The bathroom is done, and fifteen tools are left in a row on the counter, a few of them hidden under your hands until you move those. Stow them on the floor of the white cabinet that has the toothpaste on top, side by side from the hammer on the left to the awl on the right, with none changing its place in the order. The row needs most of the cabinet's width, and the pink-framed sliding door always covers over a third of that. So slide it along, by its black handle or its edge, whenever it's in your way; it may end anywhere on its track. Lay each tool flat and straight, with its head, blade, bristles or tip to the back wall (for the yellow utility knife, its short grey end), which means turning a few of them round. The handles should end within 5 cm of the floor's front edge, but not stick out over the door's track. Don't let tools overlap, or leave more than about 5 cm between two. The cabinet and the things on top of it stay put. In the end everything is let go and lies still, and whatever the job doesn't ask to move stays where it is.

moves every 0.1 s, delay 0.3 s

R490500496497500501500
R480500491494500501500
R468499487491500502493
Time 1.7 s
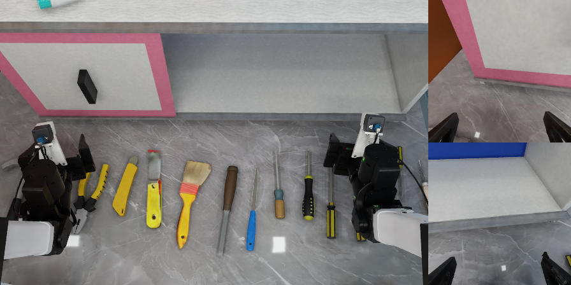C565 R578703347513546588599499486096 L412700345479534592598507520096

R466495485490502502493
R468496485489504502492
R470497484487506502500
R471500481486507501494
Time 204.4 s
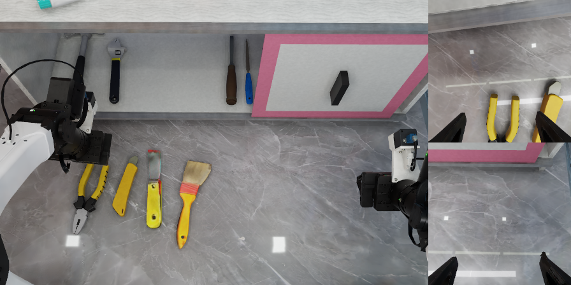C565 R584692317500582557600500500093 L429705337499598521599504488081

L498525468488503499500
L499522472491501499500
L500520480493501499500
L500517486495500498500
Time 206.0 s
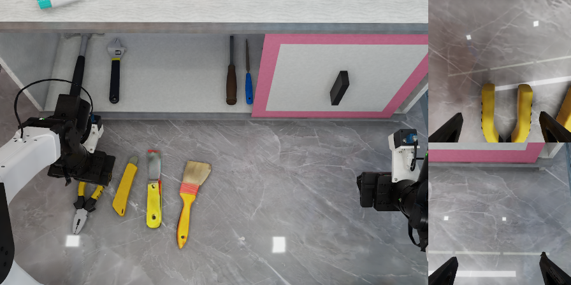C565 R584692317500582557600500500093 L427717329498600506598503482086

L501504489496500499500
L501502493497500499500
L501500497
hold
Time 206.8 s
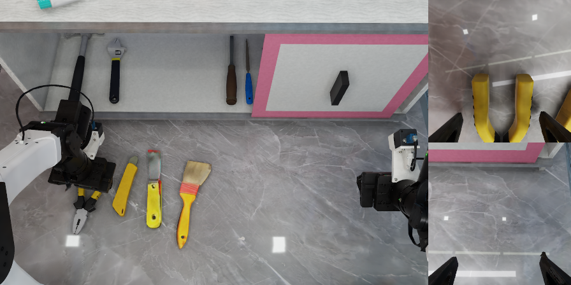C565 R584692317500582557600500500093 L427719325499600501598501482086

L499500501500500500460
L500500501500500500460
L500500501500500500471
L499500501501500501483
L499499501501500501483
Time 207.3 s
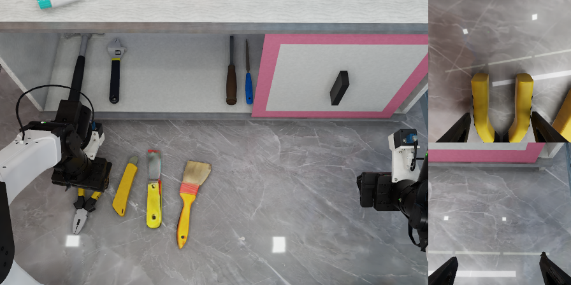C565 R584692317500582557600500500093 L427719325500600501598501482063

L499500501501500501483
L499492501
L500484501
L500475507
L500466514
L500469518
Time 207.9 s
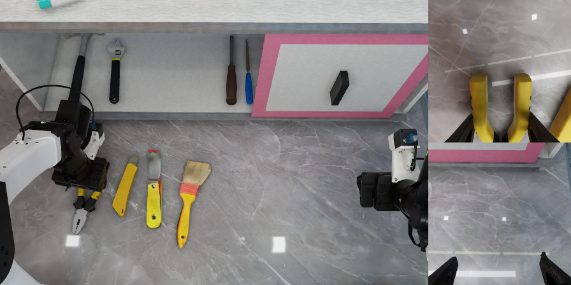C565 R584692317500582557600500500093 L427719324500600501598500482057

L500478515
L499488508
L498493506
L498493509
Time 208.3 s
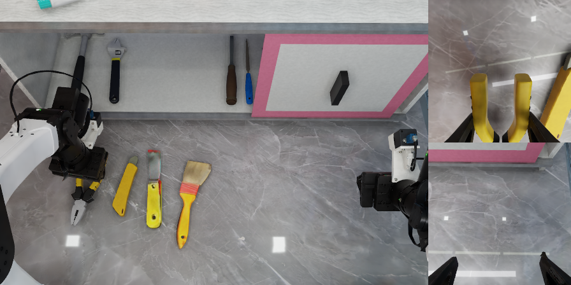C565 R584692317500582557600500500093 L428712329500600502598501482057

L498492511
L499491509
L499492506
L499493504
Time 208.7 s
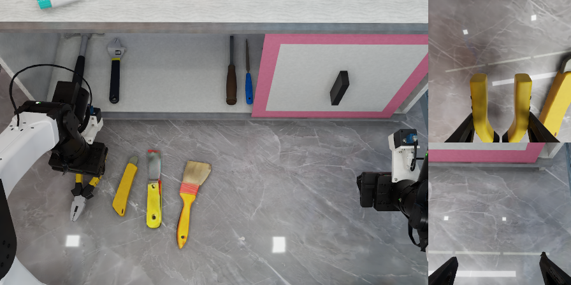C565 R584692317500582557600500500093 L428711330500600500598500482057

L499494503
L499494504
L499495504
L499496503
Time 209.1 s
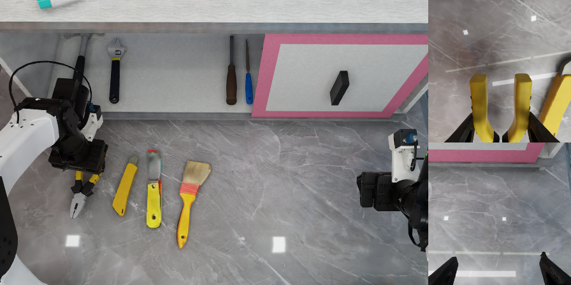C565 R584692317500582557600500500093 L428711331500600500598500482057

L499498501
hold
hold
hold
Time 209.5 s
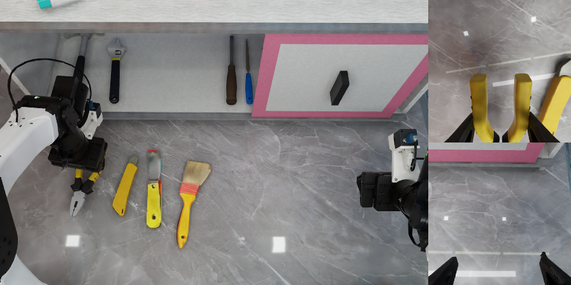C565 R584692317500582557600500500093 L428710332500600501598501482057

L499498501
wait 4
L500499501500513499490
L500499501500526500490
L501499500500544500490
L502500500500557500490
L502500499500565501490
L502500499500570501490
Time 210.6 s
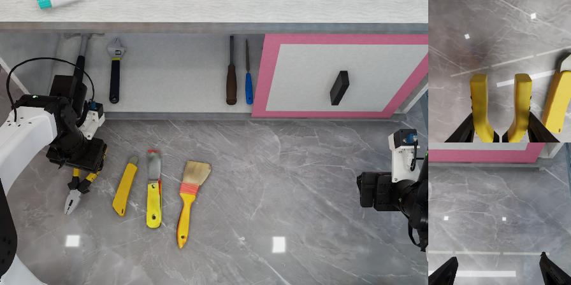C565 R584692317500582557600500500093 L427709333499600501595501469057

L501500499500572501490
L501500499500573501490
L501500499500574501490
L502500499500574501490
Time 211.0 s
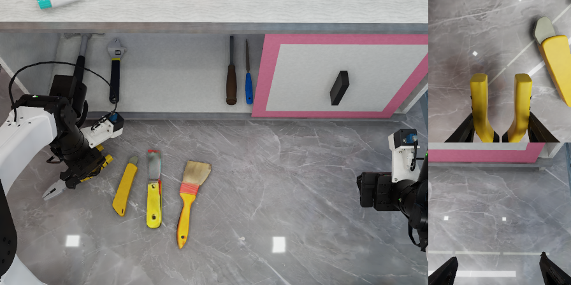C565 R584692317500582557600500500093 L427709333499600501561501421057

L502500499500567501490
L502500499500560501490
L502508499500541500490
L502514499500525500490
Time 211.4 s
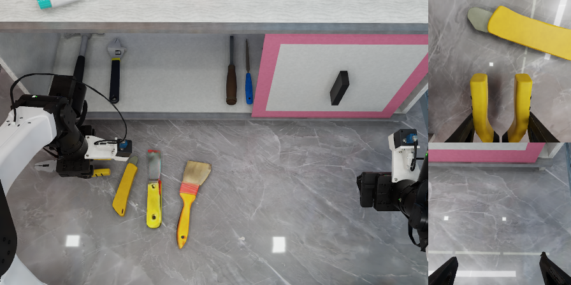C565 R584692317500582557600500500093 L427709332499600501496501400057

L502515499500512499490
L502519497499506499490
L502521496498503499490
L502522496497502499490
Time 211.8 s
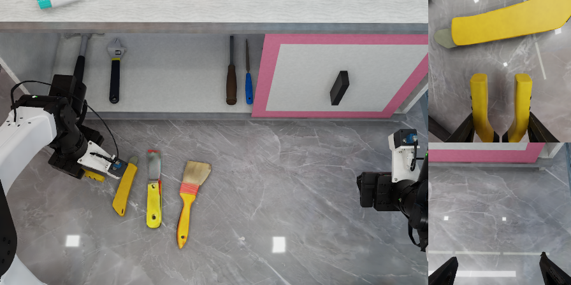C565 R584692317500582557600500500093 L427710333499600503458502409057

L502521495497501499490
L502520495497501499490
L502520494
L502521494
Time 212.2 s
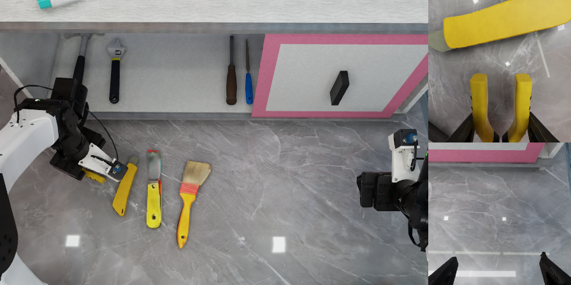C565 R584692317500582557600500500093 L427712334499600503455503411057

L502519494497500499490
L502516494
L502513494
L502512494
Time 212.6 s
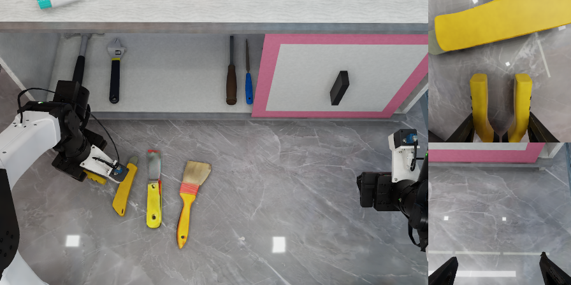C565 R584692317500582557600500500093 L427715334499600503454502411057

L502512493497500499490
L502512492497500499490
L502510493497500499490
L502506496
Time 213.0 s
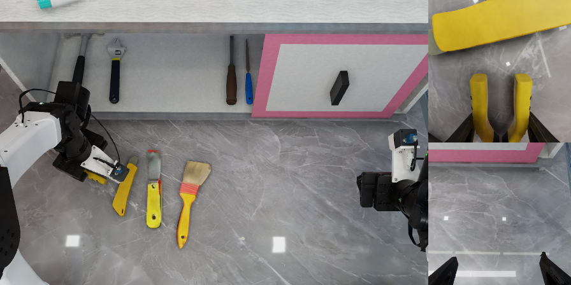C565 R584692317500582557600500500093 L427716334499600504454503411057

L502502500
L502500500
L502500500
L502500500
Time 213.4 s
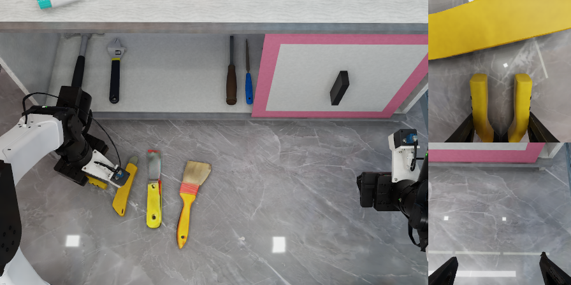C565 R584692317500582557600500500093 L427719332499600501454500411057

hold
hold
hold
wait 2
L500499499500500500515
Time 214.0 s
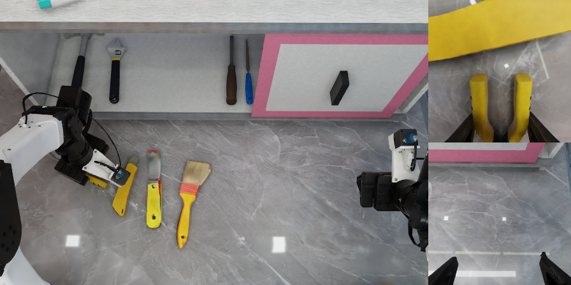C565 R584692317500582557600500500093 L427719333500600501454501411057

L500500499500500500515
L500500499500500500512
hold
hold
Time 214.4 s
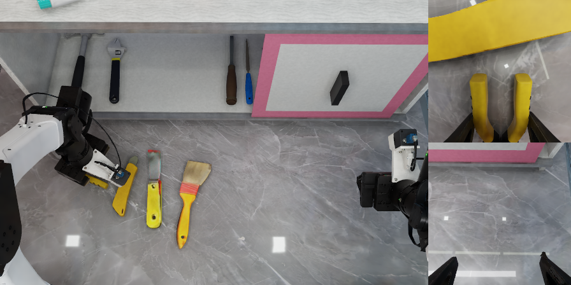C565 R584692317500582557600500500093 L427719333500600501454501411070

hold
L500492500
L500484500
L500473500500500500510
L500463501501500500510
L500458503502500500511
L500459501501500500506
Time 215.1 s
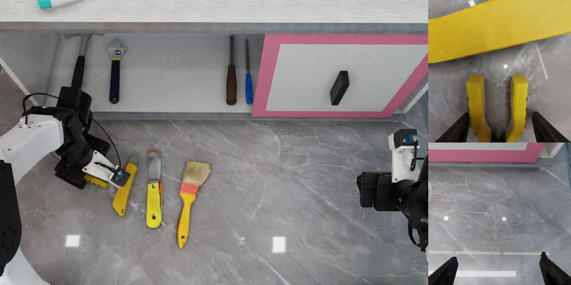C565 R584692317500582557600500500093 L427718331500600500454500411072

L500472498499485500500
L499483497499471500500
L499490496499452499500
L500491498500438499500
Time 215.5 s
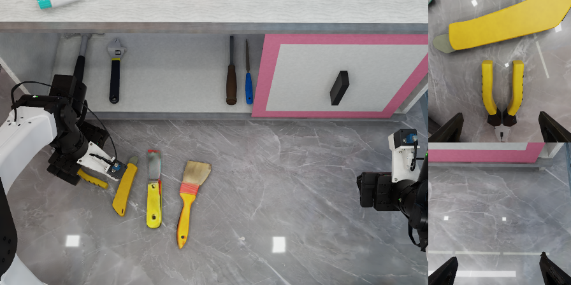C565 R584692317500582557600500500093 L427709333500600502455502411085

L500491500501429499500
L500491501501424499500
L500491502502422499500
L500491502502420499500
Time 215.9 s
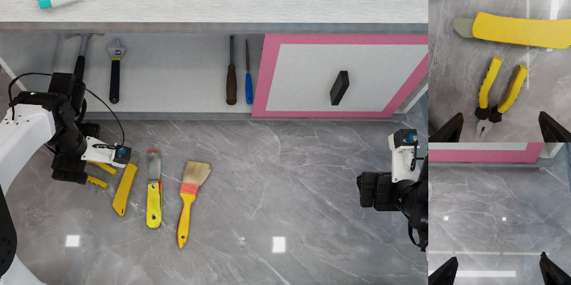C565 R584692317500582557600500500093 L427708332500600500495500400085

L500491503502420499500
L500491503502419499500
L500491503502419500500
L501491504502419500500
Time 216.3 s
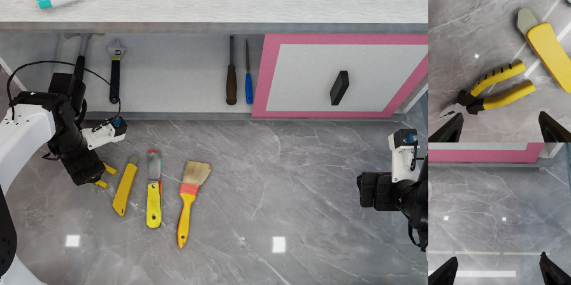C565 R584692317500582557600500500093 L427707332500600499563499422085

L500491504503419500500
L500491505503419500500
L500491506503419500500
L499491506503419500500
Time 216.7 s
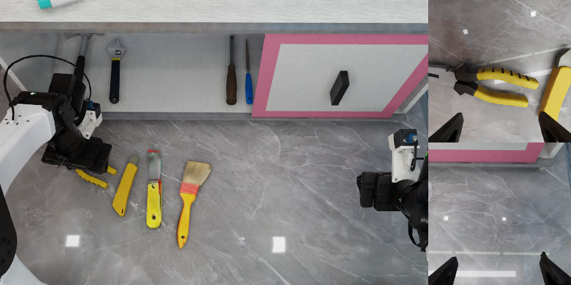C565 R584692317500582557600500500093 L427707331500600498599500487085

L499491506503427500500
L499491506503435501500
L498493507508455507500
L497496507511472513500
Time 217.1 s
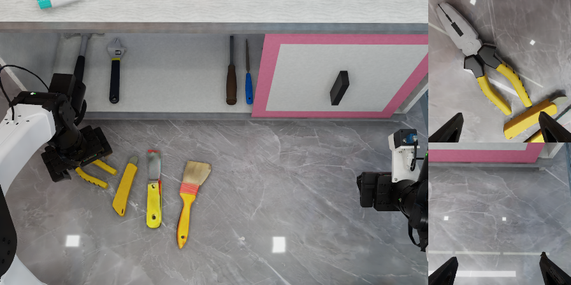C565 R584692317500582557600500500093 L427707331501600498581501558085

L496498507514485520500
L492500507515491523500
L489499510517493525500
L486498512518494526500
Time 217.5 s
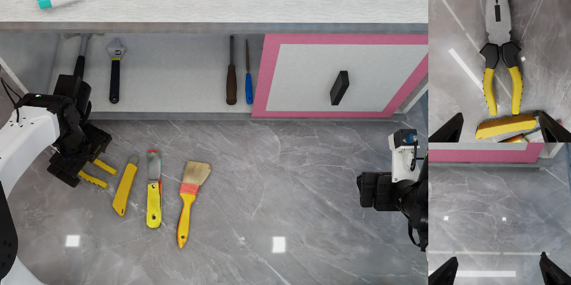C565 R584692317500582557600500500093 L429708331496600501551501586085

L486496513519495527500
L486494514519496527500
L486493515520496527500
L486493514520496527500
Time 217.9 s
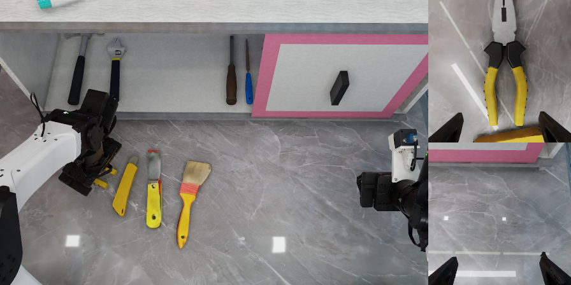C565 R584692317500582557600500500093 L430711330477597510548503587085

L486496513518496526500
L486500511516496525500
L486504510512496520500
L487505508510496514500
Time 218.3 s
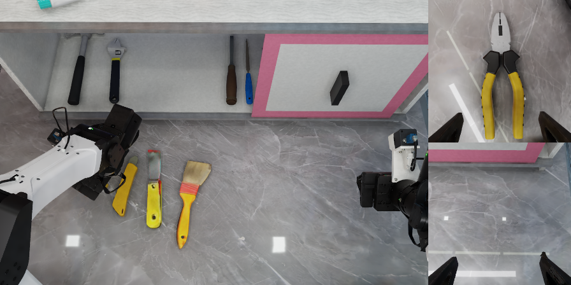C565 R584692317500582557600500500093 L430712331458588523548501587085

L489503508508497510500
L492500508507498508500
L492502506505498507500
L492503505504498507500
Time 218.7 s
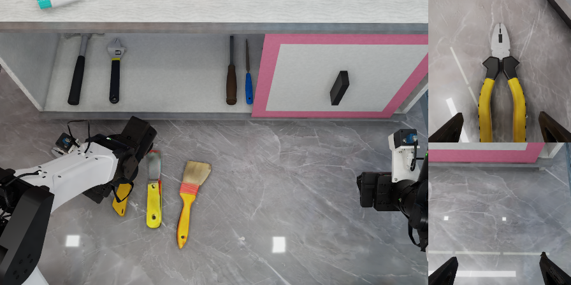C565 R584692317500582557600500500093 L428715332446579529547500588085

L491505503503499506500
L492504503503499506500
L492501503503499506500
L493499504503499506500
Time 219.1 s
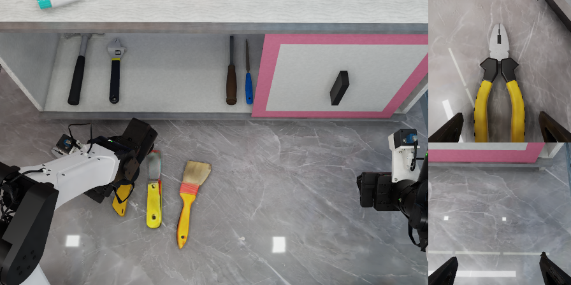C565 R584692317500582557600500500093 L428717333445578530546498589085

L493498503502499507500
L493498503502499507500
L493498502502499506500
L495496503502499504500
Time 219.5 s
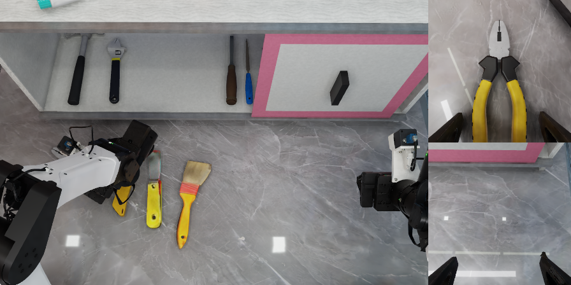C565 R584692317500582557600500500093 L428718333445578531546498589085

L497496502
L499498501
hold
hold
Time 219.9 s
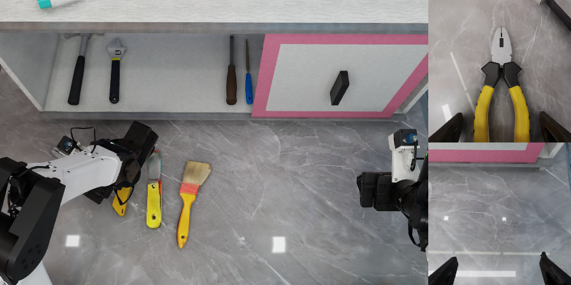C565 R584692317500582557600500500093 L426718333441575531545499589085

hold
L501500500500500499460
L501500501500501499460
L501500501500501499471
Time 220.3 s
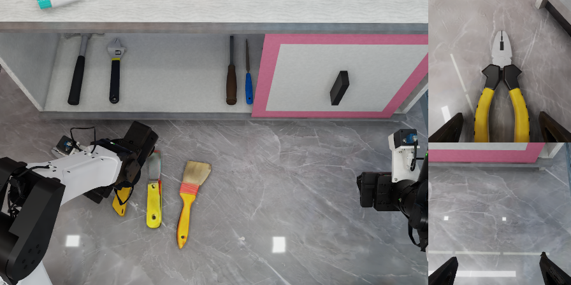C565 R584692317500582557600500500093 L426718333440574531545499589085

L501500500499501499483
L502500500500501499483
L502500500500501499483
L501492500
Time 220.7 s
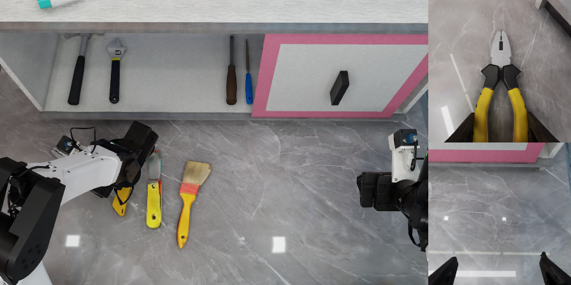C565 R584692317500582557600500500093 L426718333440574531545498589057

L500484500
L501473501500500500490
L501462502
L504454508
L505452511
L507455512
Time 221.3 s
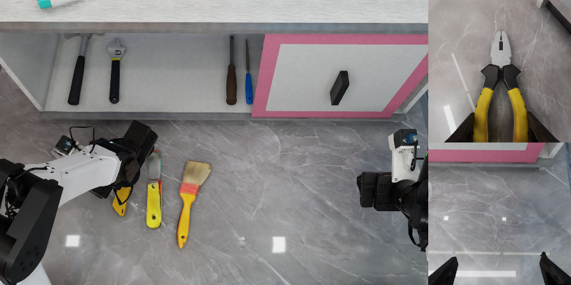C565 R584692317500582557600500500093 L426716333440574530545500589057

L507459512
L504470506
L501481500
L498491495498499502490
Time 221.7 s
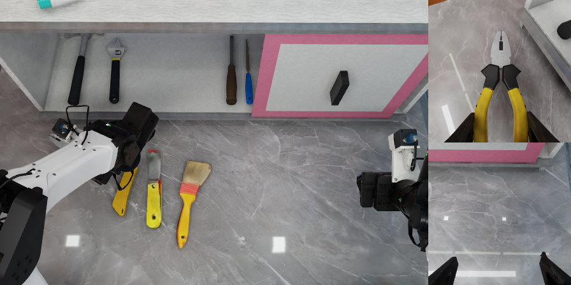C565 R584692317500582557600500500093 L428704338441574532545498589057

L497493496
L498493499
L499493501
L500493502
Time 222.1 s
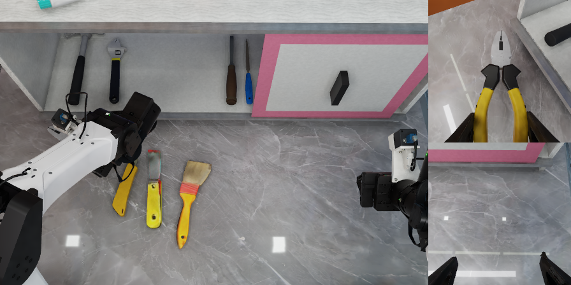C565 R584692317500582557600500500093 L429700338441575531546499589057

L500494502
L500495501
L499497501
L499497501
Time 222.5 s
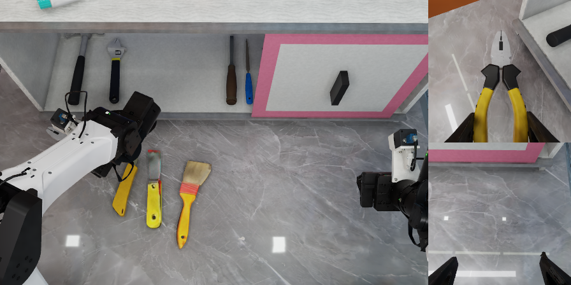C565 R584692317500582557600500500093 L429699338441575530545500589057

L500497501
L500497501
L500498501
L500498501
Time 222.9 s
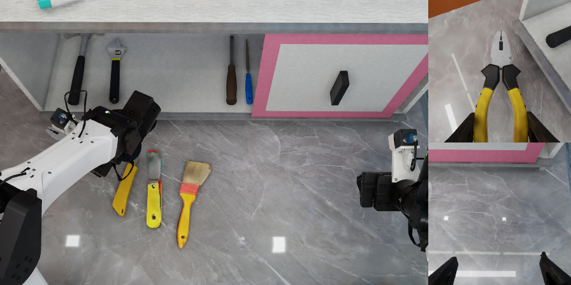C565 R584692317500582557600500500093 L429699338440574530545500589057

L499498501
L499498501
L499498501
L499498501
L499498501
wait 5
L505500510500507500490
L510500520500514500490
L515500531500521500490
L518500537500526500490
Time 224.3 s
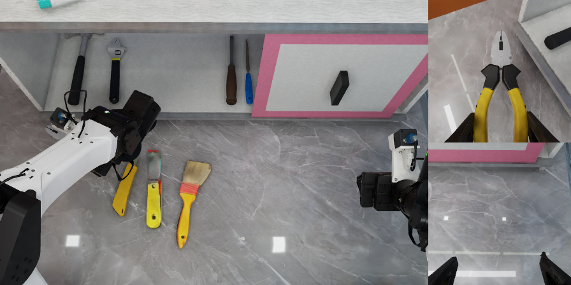C565 R584692317500582557600500500093 L429698339440574531545499589057

L520500540500528500490
L521501542499529499490
L522503542499530498490
L524505544499531498490
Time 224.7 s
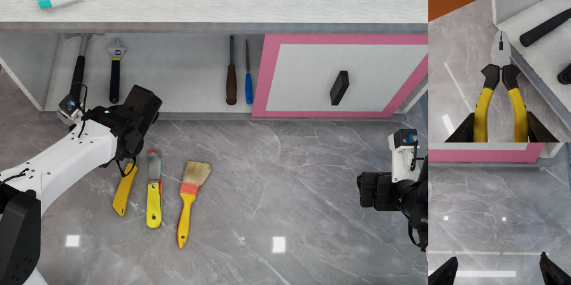C565 R584692317500582557600500500093 L433697347446572543563500578057

L527506545499532497490
L529507546499533497490
L531508548499533497490
L532509550500533496490
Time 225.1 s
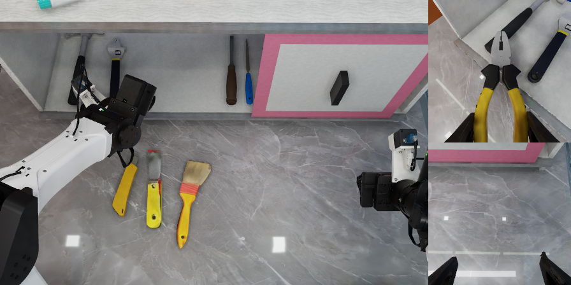C565 R584692317500582557600500500093 L436696356456572553578502563057

L533508550500533496490
L533506550501534495490
L532506545501534495490
L530506539502535495490
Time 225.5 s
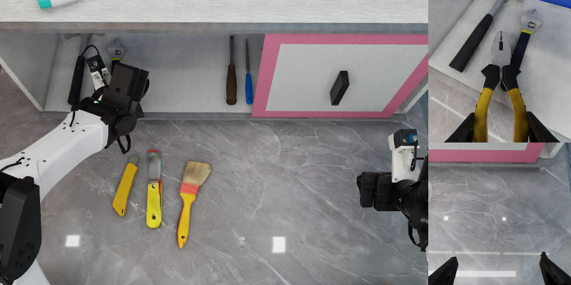C565 R584692317500582557600500500093 L441697366470574560591504540057

L528511534503528495490
L527513532503522494490
L525512528504516494490
L523512525504512493490
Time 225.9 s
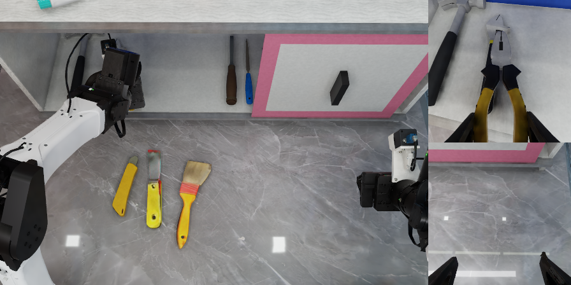C565 R584692317500582557600500500093 L444698376486576563599505516057

L519510522505509493490
L517509522505507493490
L516509521505506493490
L515509520505506493490
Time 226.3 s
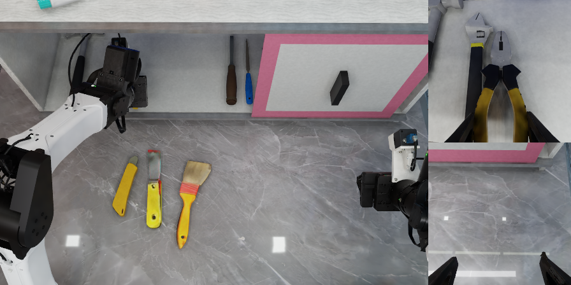C565 R584692317500582557600500500093 L447702379492577563600506505057

L515509519506506493490
L515510519506506493490
L515509518506506493490
L514508516505506493490
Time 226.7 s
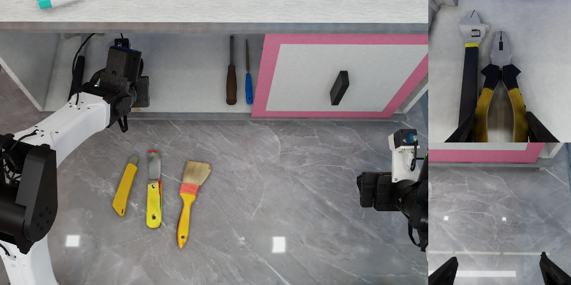C565 R584692317500582557600500500093 L448704381493578563600506504057

L513507514504506493490
L513507513504506493490
L513507513504506493490
L513507513504505493490
